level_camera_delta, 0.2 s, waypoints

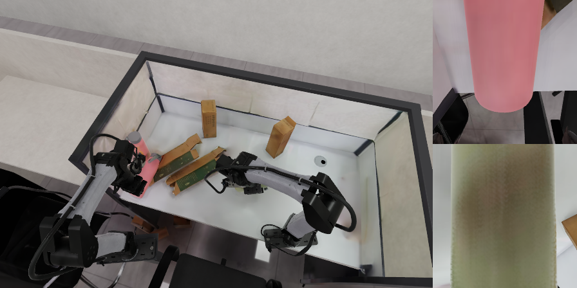R 154 862 331, 41 87 26, -10 -24 96, 56. L -341 872 310, -8 100 3, 93 8 -35, 82. Camera 982, -1 86 50, 100 1 0

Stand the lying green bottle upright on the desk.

R506487494504483480459 L500500500500500500499
